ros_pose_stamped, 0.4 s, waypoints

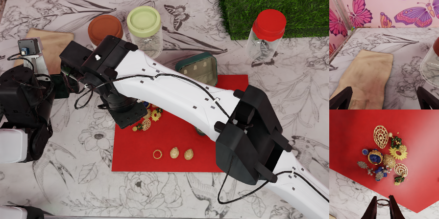R 267 131 55, 7 3 -100, -83 -56 -7, 20. L 380 319 90, 92 13 -38, 11 -99 -7, 95. Camera -1 4 720, 39 6 -92, 2 -100 -6
right_pose: {position: {x: 0.2673, y: 0.1310, z: 0.0555}, orientation: {x: -0.882, y: 0.469, z: -0.022, w: 0.028}}
right_gripper: {position: 0.0196}
left_pose: {position: {x: 0.3798, y: 0.3191, z: 0.0905}, orientation: {x: -0.831, y: -0.026, z: -0.552, w: 0.059}}
left_gripper: {position: 0.0946}

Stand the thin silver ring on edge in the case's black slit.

right_pose: {position: {x: 0.2533, y: 0.1198, z: 0.0886}, orientation: {x: -0.908, y: 0.404, z: -0.092, w: 0.066}}
right_gripper: {position: 0.0175}
left_pose: {position: {x: 0.3799, y: 0.3191, z: 0.0905}, orientation: {x: -0.831, y: -0.026, z: -0.552, w: 0.059}}
